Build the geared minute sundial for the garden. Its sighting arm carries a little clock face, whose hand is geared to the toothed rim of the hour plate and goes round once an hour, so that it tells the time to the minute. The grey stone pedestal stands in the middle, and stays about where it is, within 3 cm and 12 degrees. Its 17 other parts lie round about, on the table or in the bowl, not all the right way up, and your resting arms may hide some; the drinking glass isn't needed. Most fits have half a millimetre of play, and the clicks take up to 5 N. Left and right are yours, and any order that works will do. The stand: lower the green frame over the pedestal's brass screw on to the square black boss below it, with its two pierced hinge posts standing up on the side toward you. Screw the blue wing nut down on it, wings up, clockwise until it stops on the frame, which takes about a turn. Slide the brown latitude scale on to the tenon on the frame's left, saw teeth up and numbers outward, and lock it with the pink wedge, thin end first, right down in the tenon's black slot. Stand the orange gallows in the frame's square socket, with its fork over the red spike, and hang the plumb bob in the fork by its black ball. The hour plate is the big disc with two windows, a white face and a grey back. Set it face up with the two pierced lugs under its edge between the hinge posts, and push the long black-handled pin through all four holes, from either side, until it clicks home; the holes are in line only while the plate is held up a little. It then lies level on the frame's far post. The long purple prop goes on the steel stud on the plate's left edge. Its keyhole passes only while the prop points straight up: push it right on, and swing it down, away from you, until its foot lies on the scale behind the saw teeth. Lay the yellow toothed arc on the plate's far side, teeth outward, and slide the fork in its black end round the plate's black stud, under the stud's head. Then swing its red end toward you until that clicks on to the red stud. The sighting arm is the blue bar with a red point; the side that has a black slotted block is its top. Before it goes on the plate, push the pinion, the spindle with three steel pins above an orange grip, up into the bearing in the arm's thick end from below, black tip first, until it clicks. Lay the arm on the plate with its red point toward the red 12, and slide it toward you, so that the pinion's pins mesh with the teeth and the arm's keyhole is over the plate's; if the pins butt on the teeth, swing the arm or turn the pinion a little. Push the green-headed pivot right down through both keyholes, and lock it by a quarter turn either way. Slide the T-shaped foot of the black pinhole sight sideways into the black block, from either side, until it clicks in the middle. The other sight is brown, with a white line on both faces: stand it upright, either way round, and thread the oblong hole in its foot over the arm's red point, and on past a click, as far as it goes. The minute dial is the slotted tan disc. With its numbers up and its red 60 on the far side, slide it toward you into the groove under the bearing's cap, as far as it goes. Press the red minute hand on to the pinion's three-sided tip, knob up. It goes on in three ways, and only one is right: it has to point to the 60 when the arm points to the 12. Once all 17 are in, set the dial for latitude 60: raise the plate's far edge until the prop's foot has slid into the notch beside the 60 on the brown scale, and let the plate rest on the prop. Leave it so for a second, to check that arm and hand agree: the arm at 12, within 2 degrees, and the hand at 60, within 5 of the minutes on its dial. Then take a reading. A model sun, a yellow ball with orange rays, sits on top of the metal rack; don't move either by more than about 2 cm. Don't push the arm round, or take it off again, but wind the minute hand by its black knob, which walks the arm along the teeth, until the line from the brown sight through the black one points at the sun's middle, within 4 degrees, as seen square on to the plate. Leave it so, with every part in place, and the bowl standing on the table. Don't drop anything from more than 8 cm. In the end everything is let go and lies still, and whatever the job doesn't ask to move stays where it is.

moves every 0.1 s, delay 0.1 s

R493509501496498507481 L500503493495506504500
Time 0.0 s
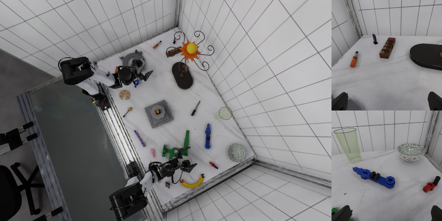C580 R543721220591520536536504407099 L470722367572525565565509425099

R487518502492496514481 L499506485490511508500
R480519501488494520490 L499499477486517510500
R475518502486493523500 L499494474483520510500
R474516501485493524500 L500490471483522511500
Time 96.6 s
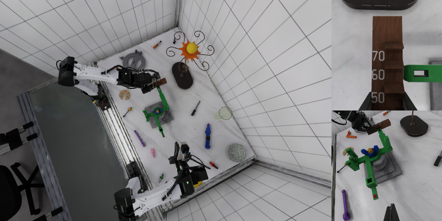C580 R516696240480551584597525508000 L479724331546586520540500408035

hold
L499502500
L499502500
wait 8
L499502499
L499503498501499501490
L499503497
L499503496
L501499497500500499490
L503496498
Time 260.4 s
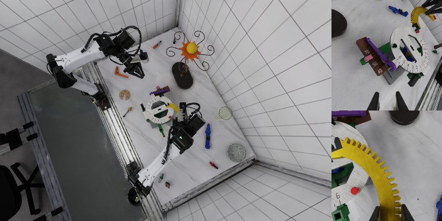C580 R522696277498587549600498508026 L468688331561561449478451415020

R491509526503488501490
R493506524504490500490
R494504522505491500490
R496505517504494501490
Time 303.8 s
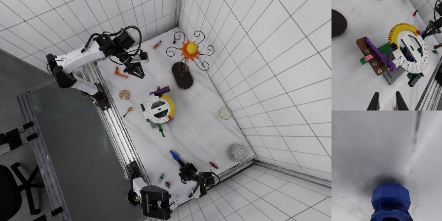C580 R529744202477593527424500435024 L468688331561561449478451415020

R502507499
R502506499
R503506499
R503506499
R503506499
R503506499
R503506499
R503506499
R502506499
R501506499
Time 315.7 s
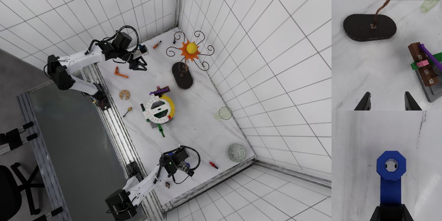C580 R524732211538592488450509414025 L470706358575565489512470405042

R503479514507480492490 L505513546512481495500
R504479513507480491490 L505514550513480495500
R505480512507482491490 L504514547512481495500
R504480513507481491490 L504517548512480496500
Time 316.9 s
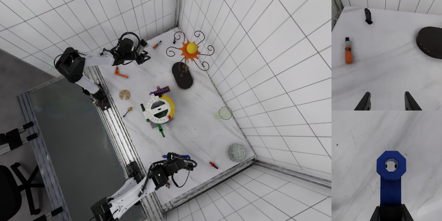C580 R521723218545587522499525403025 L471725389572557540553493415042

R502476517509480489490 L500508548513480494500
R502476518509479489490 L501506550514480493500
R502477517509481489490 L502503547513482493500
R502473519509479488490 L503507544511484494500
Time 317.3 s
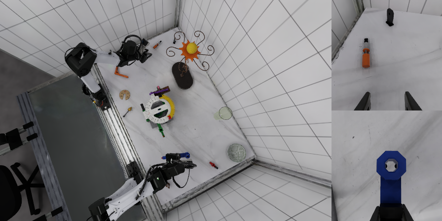C580 R521721220543584533516529406025 L471735399565554553565498424042

R502470520510476487490 L506507542510486495500
R503472517509481488490 L506501534509489495500
R503468518510479487490 L503503523505493497500
R503464521511476486490 L502502514501496498500
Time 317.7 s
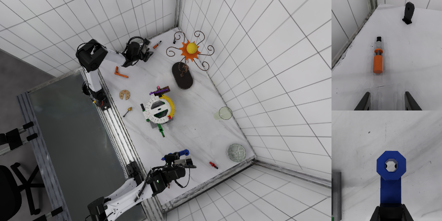C580 R519719223539581544532533411025 L472741406560553560570501429042

R502464521511474486490 L504495516502497497500
R501466522511472487490 L504491517503497497500
R498468522511471488490 L502493514502496498500
R496470521511470489490 L500496511502497498500
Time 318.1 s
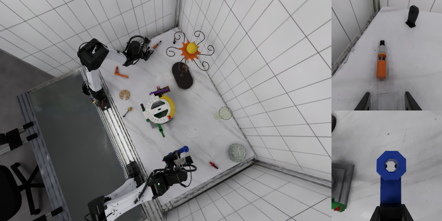C580 R519714226533575558553536423025 L473739409561551561571501430042

R494469521512470488490 L499499508501497499500
R494468521512470488490 L499500507501497499500
R493468520512470488490 L499500507
R493468519512470488490 L499500507
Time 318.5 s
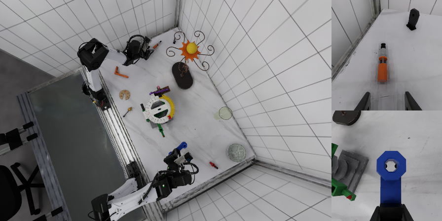C580 R518710230520569569572537442025 L473739409561550562571501430042

R491469518513471489490 L499500507501497499500
R489469518513471489490 L499499507501497499500
R488470517513471490490 L499498507
R488469517513471490490 L500496506
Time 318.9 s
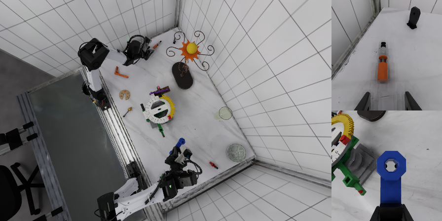C580 R517706234506563577587535465025 L473740410560551561571500430042

R487471516513473491490 L500496505
R486473515512476493490 L500497505
R485475513511479494490 L500497504
R487478511510483496490 L500497504
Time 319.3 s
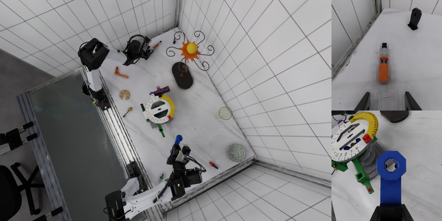C580 R516702236492559581594531487025 L473740410560551562572500430042

R491480511510486496490 L500497503
R495482511510487496490 L500497503
R499482511510488495490 L500497503
R501482511509489495490 L500497503
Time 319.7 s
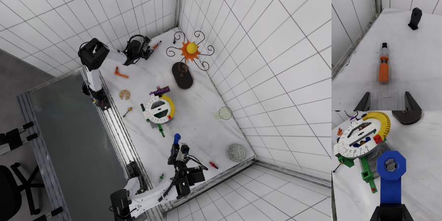C580 R516701238485557581596528499025 L473740410560551562572500430042

R498482509509492496490 L500497503
R496483508508494498490 L500497503
R494484507507496499490 L500497502
R495484507507497500490 L500498502
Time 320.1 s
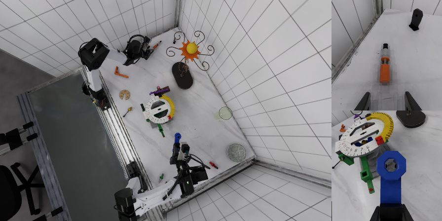C580 R517701238482556581597525504025 L473739411560550563572500431042

R496484507507498500490 L500498501
R496484507507498500490
R496484507507498501490
R497484507507498501490
R497484507507498500490
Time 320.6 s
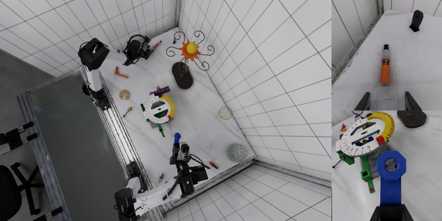C580 R516701238482556581597525504025 L473739411560550563573500431042

R497484507507498500490
R497484507507498500490
R497484507507498500490
R497484507507498500490
R497484507507498501490
R497484507507499501490
R497486506506499501490
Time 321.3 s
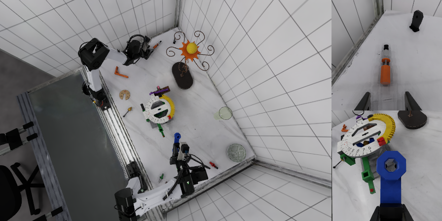C580 R517699239482555582597524506025 L473739411560550563573500431042

R497489506505499501490
R497490505505499501490
R497490505505499501490
R497490505504499501490
R497490505504499501490
R497490504504499501490
R498490504504499501490
R498490504504500501490
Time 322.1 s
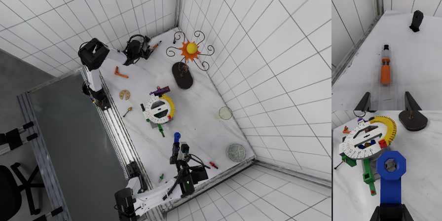C580 R516699239481554582597525506025 L473739411560550563573500431042

R498490504504500500490
R498490504504500500490
R498490504504499500490 L503502505500502499500
R498490504504499500490 L507503509501504498500
R498491504504500500490 L510508513501504499500
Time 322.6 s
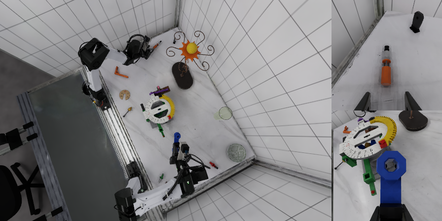C580 R516699239481554582597525506025 L474738414560547564573500431042

R498490504504500500490 L512514510500503500500
R498490504504500500490 L512516505499503501500
R498490504504499500490 L511514503499503502500
R498491504504499500490 L510513501499503502500
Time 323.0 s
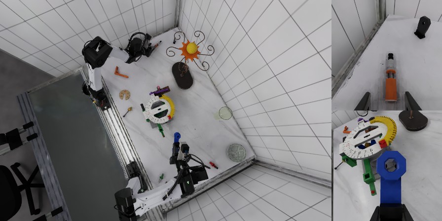C580 R516699239481554582597525506025 L476740417561547564573500431042

R498490504504499500490 L509513500499503502500
R498490504504500500490 L507516498498503503500
R498490504504500500490 L506517496497503503500
R498490504504499500490 L506516496497503503500
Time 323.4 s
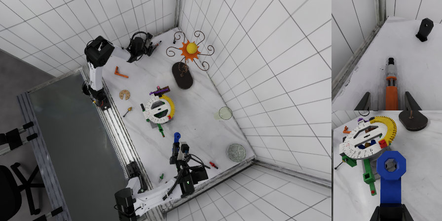C580 R516699239481554582597525506025 L478741419561547564573500431042

R498491504504499500490 L506515496497503502500
R498490504504500500490 L505515494497503502500
R498490504504500500490 L504515493496503503500
R498490504504500500490 L503513492497503503500
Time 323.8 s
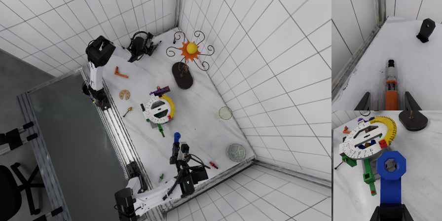C580 R516699239481554582597525506025 L479742420561547564573499431042

R498490504504499500490 L503512493497503503500
R498490504504499500490 L503513492497503503500
R498491504504500500490 L502513492497503503500
R499491504504500500490 L502513492497503503500
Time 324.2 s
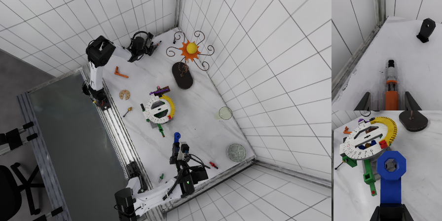C580 R516699239481554582597525506025 L479742420561547564573499431042

R499491503504500500490 L502513492497503503500
R498492503503500500490 L502513492497502502500
R498492503503500500490 L502513492497502502500
R498492503503500500490 L501512493497502502500
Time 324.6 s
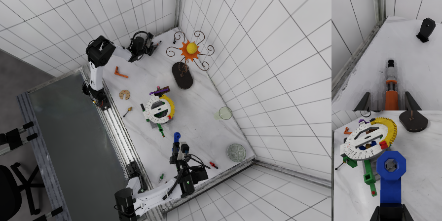C580 R516699239481553582597525506025 L479742420561547564573499431042

R498492503503500500490 L501511494497502502500
R498492503503500500490 L501511494497502502500
R498492503503500500490 L501511494497502502500
R498492503503500500490 L501510494498502502500
R498492503503500501490 L501510494498502502500
R498493502 L501510494498502502500
R499494501 L501510494498502502500
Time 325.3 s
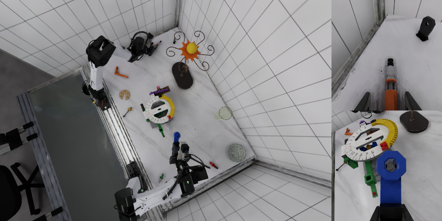C580 R516698240480552583596526507025 L479742420561547563572499431042

R500494501 L501510494498502502500
R500495501 L501510494498502502500
R500495501 L500509495498501502500
R500495501 L500507496
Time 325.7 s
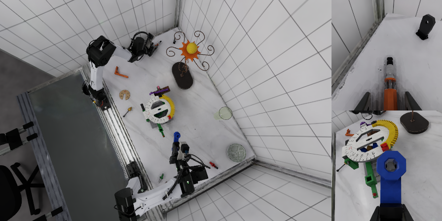C580 R516698240480552583596526507025 L479744420561548563572499431042

R500495501 L500505497
R500495501 L500504497
R500495501 L500503497
R500495501 L501503497
R500495501 L501503497
R500495500 L500503497
